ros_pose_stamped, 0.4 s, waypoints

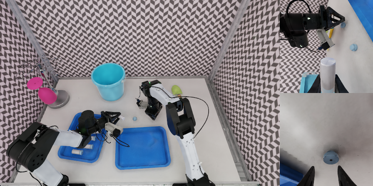R 394 -144 31, -10 -13 -99, 86 -51 -2, 40. L 345 64 121, 59 -77 -24, -27 9 -96, 22. Camera -124 -63 881, 64 1 -77, 0 -100 -1
right_pose: {position: {x: 0.3940, y: -0.1436, z: 0.0313}, orientation: {x: 0.865, y: 0.495, z: -0.075, w: 0.033}}
right_gripper: {position: 0.0399}
left_pose: {position: {x: 0.3451, y: 0.0637, z: 0.1207}, orientation: {x: -0.309, y: 0.724, z: -0.598, w: 0.153}}
left_gripper: {position: 0.0221}

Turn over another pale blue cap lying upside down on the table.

right_pose: {position: {x: 0.4077, y: -0.1365, z: 0.0485}, orientation: {x: 0.866, y: 0.500, z: -0.004, w: 0.002}}
right_gripper: {position: 0.0401}
left_gripper: {position: 0.0165}
